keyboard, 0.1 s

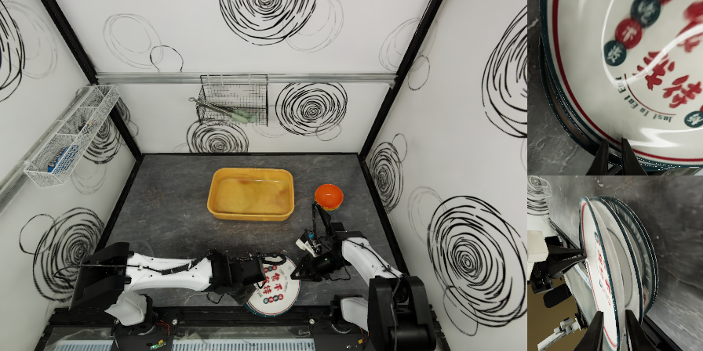R 112 804 250, -76 63 -16, 62 78 10, 23. L -61 841 220, 18 98 12, 74 -6 -67, 11. Camera 883, 0 76 65, 100 -1 0

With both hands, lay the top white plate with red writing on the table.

R> d1 f2 x23 L> x1
